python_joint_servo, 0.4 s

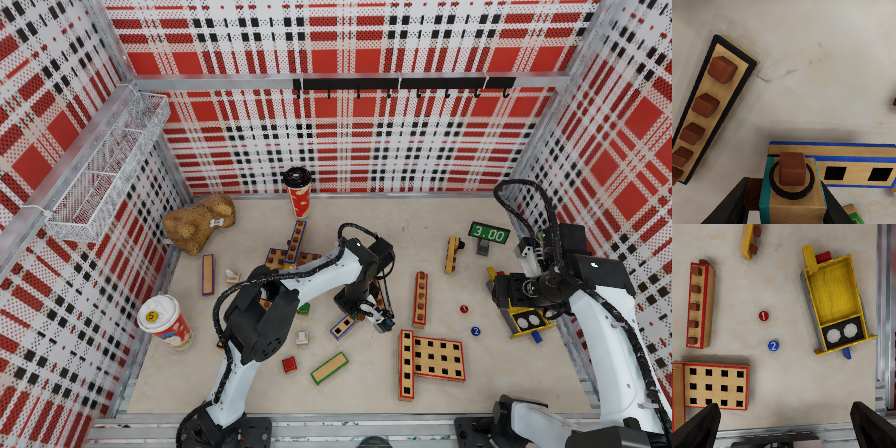R joints -10 65 68 -73 -2 -6, 231 -339 216, 33 -2 -94, -7 -100 0, 92. L joints -46 121 96 -63 0 91, 281 5 63, 1 -3 -100, -68 73 -2, 42. Camera -122 57 899, 64 0 -77, -1 -100 -1
right.servo_j([-0.179, 1.143, 1.190, -1.276, -0.036, -0.101])
right.gripper.move(0.092)
left.servo_j([-0.809, 2.119, 1.670, -1.099, 0.007, 1.581])
left.gripper.move(0.042)

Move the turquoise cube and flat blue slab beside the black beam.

left.servo_j([-0.818, 2.139, 1.647, -1.080, -0.017, 1.588])
left.gripper.move(0.029)
